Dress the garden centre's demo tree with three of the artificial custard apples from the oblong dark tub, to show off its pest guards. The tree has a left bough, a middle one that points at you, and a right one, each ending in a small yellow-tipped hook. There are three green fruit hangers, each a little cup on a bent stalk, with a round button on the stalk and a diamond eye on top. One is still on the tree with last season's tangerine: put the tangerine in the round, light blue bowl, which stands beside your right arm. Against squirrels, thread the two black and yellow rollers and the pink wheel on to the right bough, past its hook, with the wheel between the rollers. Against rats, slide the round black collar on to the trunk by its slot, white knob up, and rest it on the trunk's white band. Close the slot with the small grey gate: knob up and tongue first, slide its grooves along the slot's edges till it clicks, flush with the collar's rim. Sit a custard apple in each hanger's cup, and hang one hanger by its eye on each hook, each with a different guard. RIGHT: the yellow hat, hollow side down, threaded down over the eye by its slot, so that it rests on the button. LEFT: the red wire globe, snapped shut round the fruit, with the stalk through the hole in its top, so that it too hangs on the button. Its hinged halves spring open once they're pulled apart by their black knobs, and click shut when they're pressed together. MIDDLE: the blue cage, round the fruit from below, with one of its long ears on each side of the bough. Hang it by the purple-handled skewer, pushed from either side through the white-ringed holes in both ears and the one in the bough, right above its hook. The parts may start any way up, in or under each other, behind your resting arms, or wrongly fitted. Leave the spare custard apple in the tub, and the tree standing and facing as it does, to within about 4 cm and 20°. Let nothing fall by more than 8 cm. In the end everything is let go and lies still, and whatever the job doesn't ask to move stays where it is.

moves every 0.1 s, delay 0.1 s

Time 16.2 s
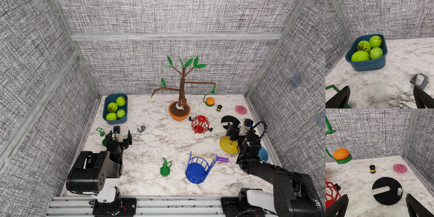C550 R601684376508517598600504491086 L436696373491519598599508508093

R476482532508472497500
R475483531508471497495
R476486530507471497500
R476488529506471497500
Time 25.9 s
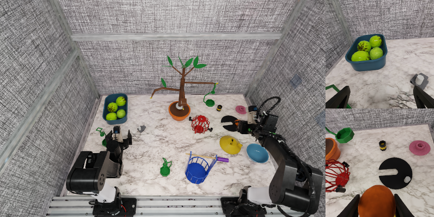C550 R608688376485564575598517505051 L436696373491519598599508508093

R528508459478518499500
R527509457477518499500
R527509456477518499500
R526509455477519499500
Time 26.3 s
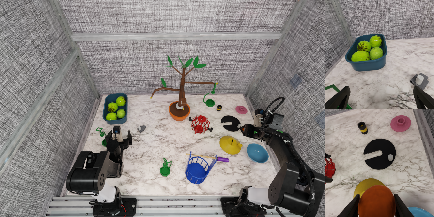C550 R617691367498579561598515484051 L436696373491519598599508508093

R526510455477519499500
R526511454477519499500
R525512455477518500500
R518510464482513500500
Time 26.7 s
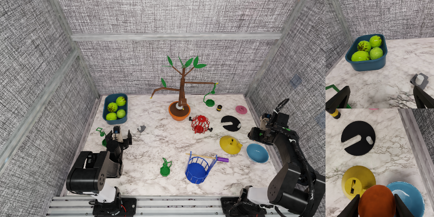C550 R624692357507589546594509467051 L436696373491519598599508508093

R514512468484511500500
R511513472486510500500
R512513474487510500500
R511510478489509500500
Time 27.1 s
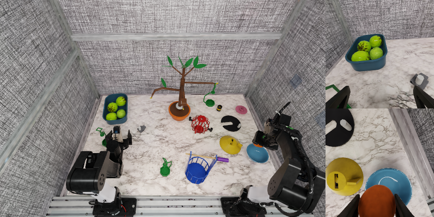C550 R629697349512595529589502455051 L436696373491519598599508508093

R508508483493506500500
R505507488496504500500
R503508490497503500500
R501511491497502500500
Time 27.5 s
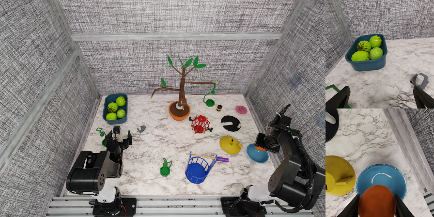C550 R631699347514596524587500451051 L436696373491519598599508508093

R501513490497502501500
R501514490497502501500
R501512491
R501509492
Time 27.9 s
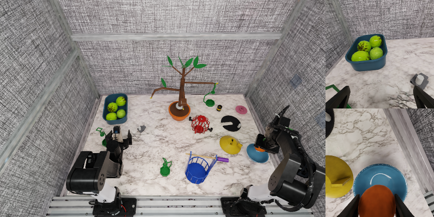C550 R631702346514596523587499451051 L436696373491519598599508508093

R500506492
R500505492
R500505492
R500505491
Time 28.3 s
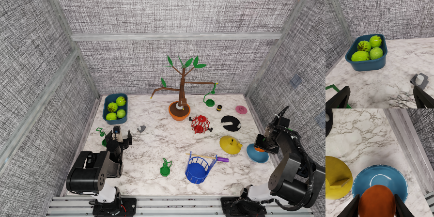C550 R631702347514596523587499450051 L436696373491519598599508508093

R500505491
R499505491
R499505491
R500505491
R499505491
R499505491
R499505491
R500505491
R499505491
R500504492
R500503493
R500503494
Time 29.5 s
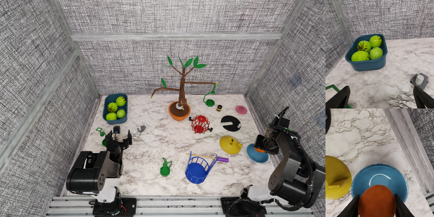C550 R631703346514596523587499450051 L436696373491519598599508508093

R499503494
R499503494
R499503494
R499503494
R499502494
R500501495
R500501495
R500501496
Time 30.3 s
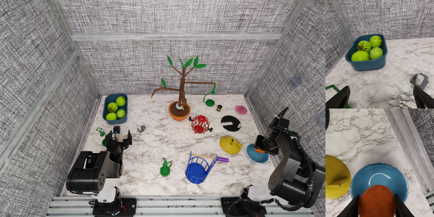C550 R631703346514597522587499450051 L436696373491519598599508508093

R500509496
R500517496
R500522496
R501522498
R503517501
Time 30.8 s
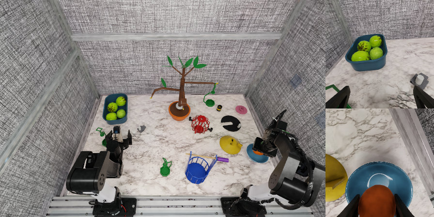C550 R631709344513597520586499450051 L436696373491519598599508508093

R503510502
R503508502
R502508500501501498500
R501510499
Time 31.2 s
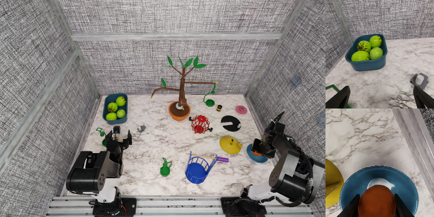C550 R631712345514597522586499450051 L436696373491519598599508508093

R501511498
R501510500
R501508500
R500505499
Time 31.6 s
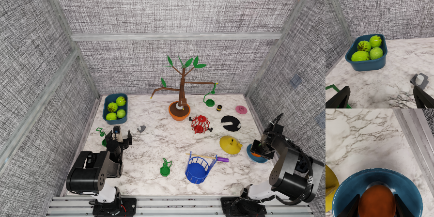C550 R632715345515597521586498449051 L436696373491519598599508508093

R500503499
R500502498
R499502497
R499502497
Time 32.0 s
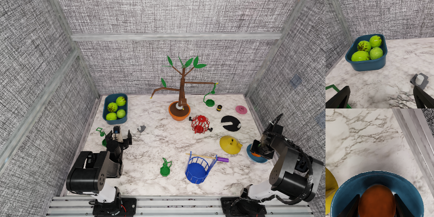C550 R632715345515596522586498449051 L436696373491519598599508508093

R499502497
R499502497
R499502497
R499502497
R499502497
R499502497
R499502497
R499502497
R499501498
R499502497499500501514
R499501498499500501514
R499501499500500500509
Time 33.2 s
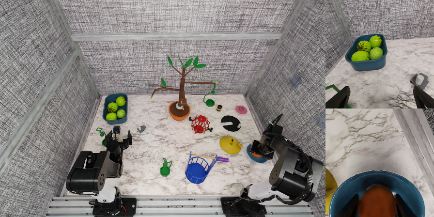C550 R632716345515596522586498449060 L436696373491519598599508508093

hold
hold
R501497502
R501496503
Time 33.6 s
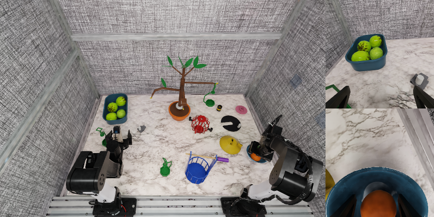C550 R631717344515597521586498449064 L436696373491519598599508508093

R501496503
R502496503
R502496503
R502496503
R501496503
R501496503
R501496503
R501496503
R501496503
R502496503
R502496503
R501496503
R501496503
R501496503
R502496503
R502496503
R501496503
R501496503
R501496503
R502497503
R502496503
R502496503
R501496503
R501496503
R499482499
R498467496
R494452497503498500500
R490445498504496500500
R480450507507490502495
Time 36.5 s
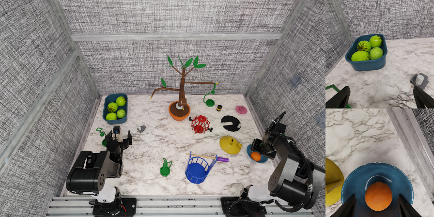C550 R632704345518595526586498448064 L436696373491519598599508508093

R472456516509484504495
R466462526512479505492
R466463532515477505494
R466463535517477505492
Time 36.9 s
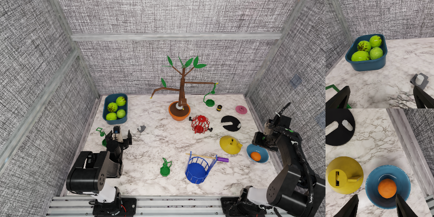C550 R625692351512591539592504461055 L436696373491519598599508508093

R466461537519476504494
R467460540520476503492
R468458543522476502495
R468458544523476502493
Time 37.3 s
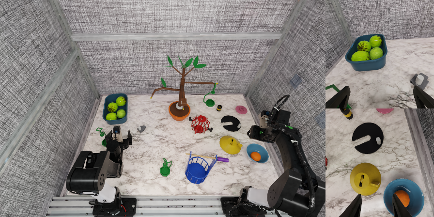C550 R617683361500585553598512481045 L436696373491519598599508508093

R468459545524476502495
R468461545524475502493
R469464545524475502495
R469466546524475502493
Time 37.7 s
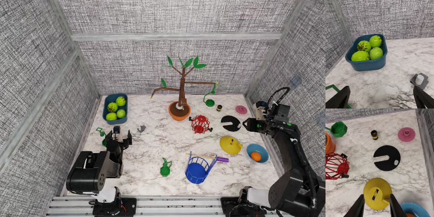C550 R609673372486572568599515504036 L436696373491519598599508508093

R468466545524475502500
R475472534519480501500
R475471534520480501500
R473470535521479501500
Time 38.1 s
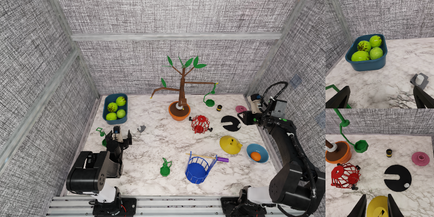C550 R603668382473561575596515523032 L436696373491519598599508508093

R469469541523477501500
R467469542525476501500
R467469541526475501500
R467469540527475501500
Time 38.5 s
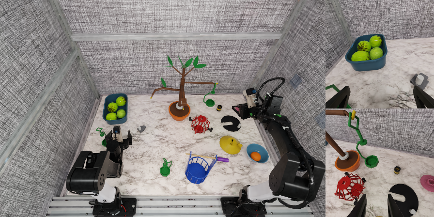C550 R595663393458547578590511542032 L436696373491519598599508508093

R467471538525476500500
R468474534523479500500
R471477528520482500500
R478481520516486500500
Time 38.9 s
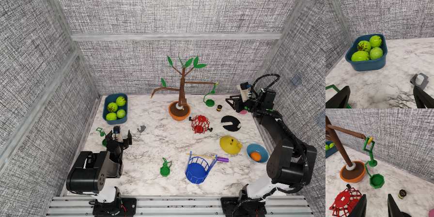C550 R588659404444533576581503559032 L436696373491519598599508508093

R481486516512490500500
R483490514509493500500
R483493513507494500500
R485495512505495500500
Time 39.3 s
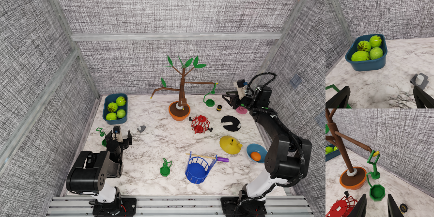C550 R584658408439527575577499563032 L436696373491519598599508508093

R488496512504496500500
R489496511504496500500
R490497512504497500500
R490498512503497500500
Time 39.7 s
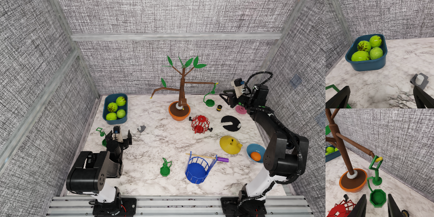C550 R581657410438526574576497565032 L436696373491519598599508508093

R492498510503498500500
R494497508
R496497506
R496498505
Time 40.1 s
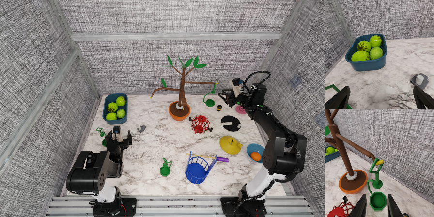C550 R580657411437526574576497565032 L436696373491519598599508508093

R496498505
R496498504
R497498504
R497499504
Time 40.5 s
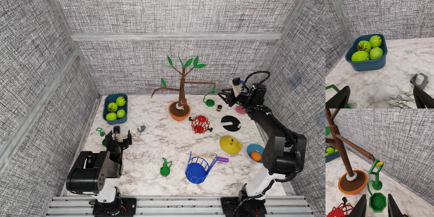C550 R580657411437525574576496565032 L436696373491519598599508508093

R497499504
R497499504
R497499504
R497499503
R497499502
R498499501
hold
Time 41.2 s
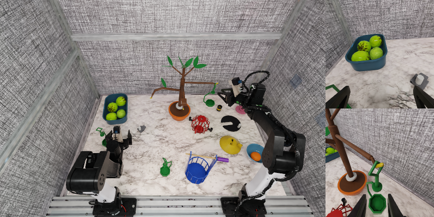C550 R580657412437525574575496566032 L436696373491519598599508508093

hold
R494501506
R489503511
R490503510
R491504510
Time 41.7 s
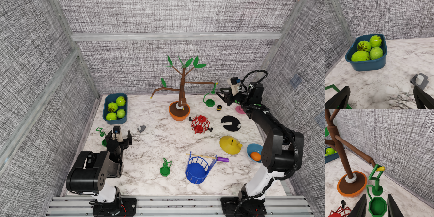C550 R577658414436524573574496567032 L436696373491519598599508508093

R494503510
R493501511
R495501508
R496502507
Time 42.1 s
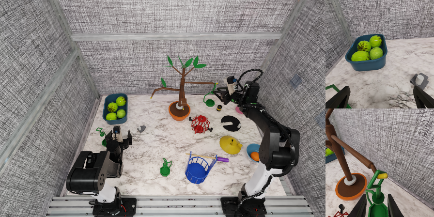C550 R574659417436524573574496567032 L436696373491519598599508508093

R497502506
R496502507
R494502507
R494502508
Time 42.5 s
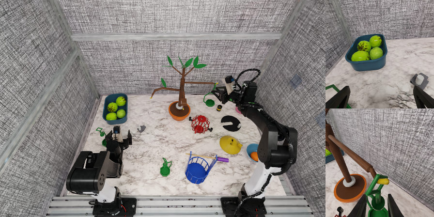C550 R573659419436524573575496566032 L436696373491519598599508508093

R496501506
R499501504
R501500502
R501500501
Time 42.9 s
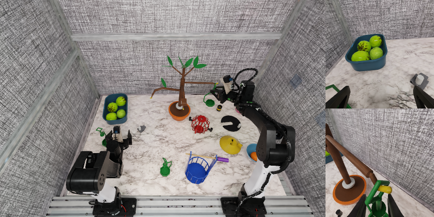C550 R572660420436524573575496566032 L436696373491519598599508508093

hold
hold
R501501501501500500468
R501501501500500500468
R501501500500500500488
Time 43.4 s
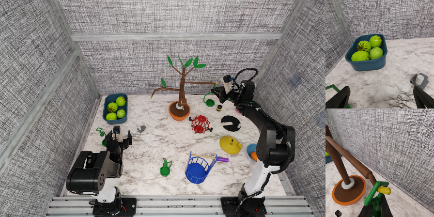C550 R572659420437524574575495566008 L436696373491519598599508508093

R500502500500499500493
R500502500500499500493
R500502499500499500493
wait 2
R500502499
R500502499
R500502499
hold
R500502499
hold
R500502499
R500502499
hold
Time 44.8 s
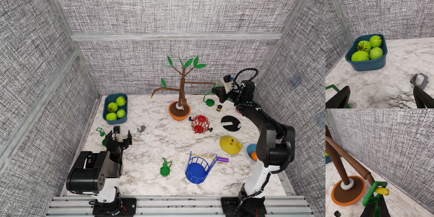C550 R572659420436523574575495566007 L436696373491519598599508508093

R500502499
hold
R499502499
R499502499
hold
hold
R499502499
R499502499
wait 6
R501496499
R502490498
R505486498
R507482498
R511482498
R514483499
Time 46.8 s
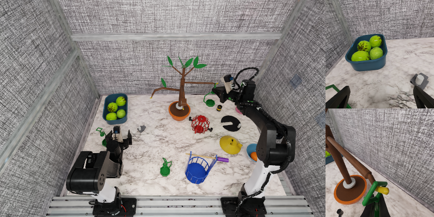C550 R572659419434525571573497568007 L436696373491519598599508508093

R517485500503502499493
R516486501503503499493
R518487501502504499493
R521487502502505499493
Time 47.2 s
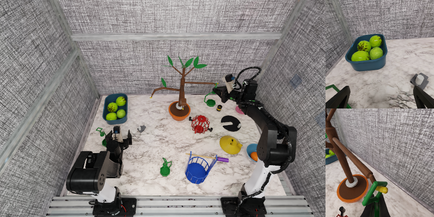C550 R573658419432524570571497570007 L436696373491519598599508508093

R523488502502505499493
R525488502502506499493
R524489503501507499493
R522489504501507499493
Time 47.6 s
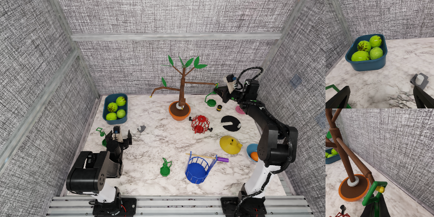C550 R574657418430523568569496572007 L436696373491519598599508508093

R521490505501508499493
R521490505501508499493
R521490505500508499493
R521490505500508499493
R521490505501508499493
R521490505501508499493
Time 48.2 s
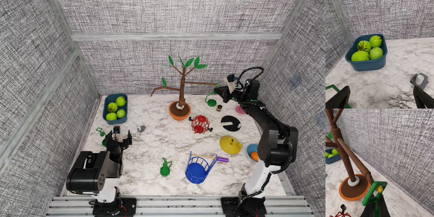C550 R574657418430523568569496572007 L436696373491519598599508508093

R520491505501508499493
R520491505501508499493
R520491505501508499493
R520491505501508499493
R520491505501508499493
R518491505501508499493
R517491505501507499493
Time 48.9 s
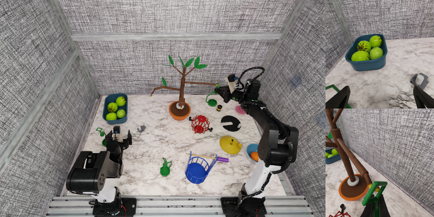C550 R577657418432523570571496570007 L436696373491519598599508508093

R508491503501505499493
R495489501
R491488500
R490487500
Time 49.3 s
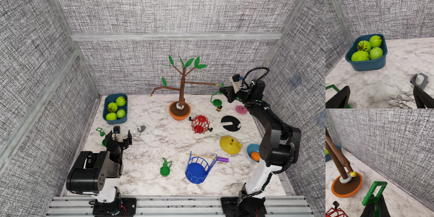C550 R583658419437525573575497566007 L436696373491519598599508508093

R490486500503499500493
R490486500503499500493
R490486500503499500493
R490486500503499500493
R490486500503499500493
R490486500503499500493
R503489503503503500493
R517493505503507500493
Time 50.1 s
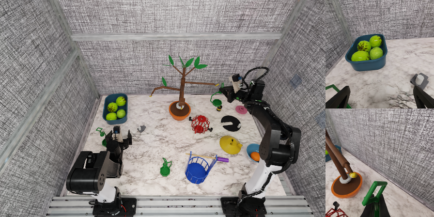C550 R582658419437525574575497566007 L436696373491519598599508508093

R524499512503515500493
R525504518504521500493
R525510522503525500493
R524513524503527501493
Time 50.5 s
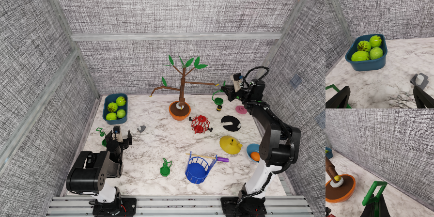C550 R587658423447524581583496555007 L436696373491519598599508508093

R522512526503528501493
R520516527503528501493
R522522528502529502493
R525529528500530502493
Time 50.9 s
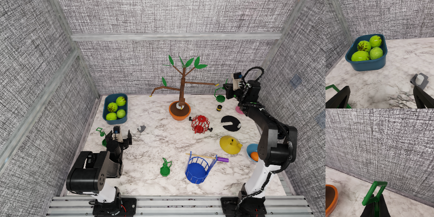C550 R591659429469522592594495533008 L436696373491519598599508508093

R526530527500530502493
R527526526501530502493
R527518526503530501493
R526511526505531501493
